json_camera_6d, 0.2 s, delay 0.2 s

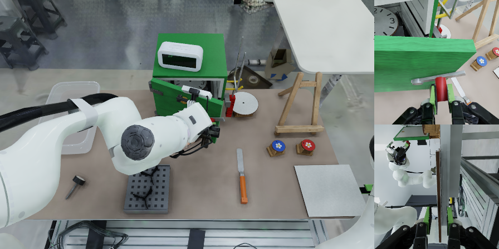R 656 237 874, -100 1 0, 0 56 83, 28. L 68 3 751, 48 -10 87, 87 21 -45, 20. Camera 867, -1 -56 -83
{"right": {"position": [0.656, 0.237, 0.874], "rotation": [-0.013, -0.828, 0.560, 0.004, 0.560, 0.828], "gripper": 0.028}, "left": {"position": [0.068, 0.003, 0.751], "rotation": [0.133, -0.973, -0.189, 0.867, 0.206, -0.453], "gripper": 0.020}}

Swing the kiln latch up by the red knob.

{"right": {"position": [0.656, 0.237, 0.874], "rotation": [-0.013, -0.828, 0.560, 0.002, 0.560, 0.828], "gripper": 0.028}, "left": {"position": [0.036, 0.033, 0.728], "rotation": [0.247, -0.946, -0.209, 0.767, 0.323, -0.555], "gripper": 0.000}}
